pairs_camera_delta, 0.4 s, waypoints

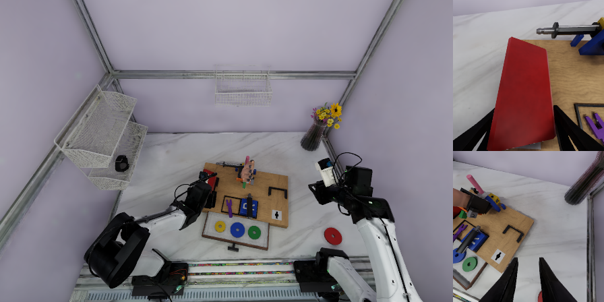R 338 132 756, -24 -8 97, 95 -25 21, 30. L -98 186 900, 12 -15 98, 99 14 -10, 77. Camera 883, 1 -63 -77

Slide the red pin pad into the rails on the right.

R: position x=+0 y=+0 z=+0 rotation rx=+0.0 ry=+0.1 rz=+0.0 grip=+1 | L: position x=+4 y=-6 z=-1 rotation rx=+0.2 ry=+1.0 rz=+0.9 grip=-1
